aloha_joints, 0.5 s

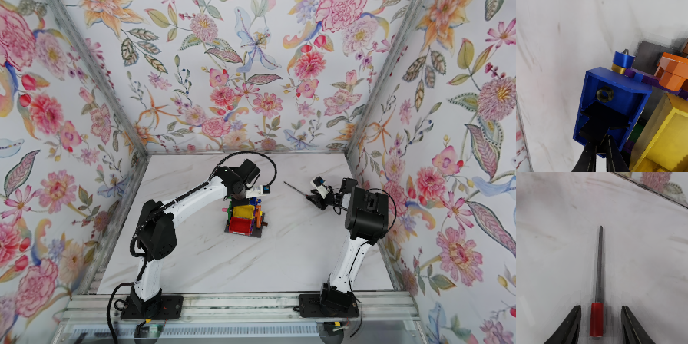R joints -19 121 63 1 -52 -54, 454 -318 31, 57 64 -52, 76 -64 4, 39. L joints -43 120 108 -58 -12 44, 375 0 141, 39 -7 -92, -92 -10 -38, 11. Camera -120 -61 901, 64 0 -77, -1 -100 0
[-0.753, 2.090, 1.877, -1.018, -0.211, 0.764, 0.11, -0.332, 2.120, 1.102, 0.012, -0.909, -0.939, 0.42]

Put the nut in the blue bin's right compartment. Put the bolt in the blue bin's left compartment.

[-0.747, 2.071, 1.827, -0.965, -0.210, 0.763, 0.00, -0.333, 2.156, 1.090, 0.033, -0.912, -0.914, 0.42]
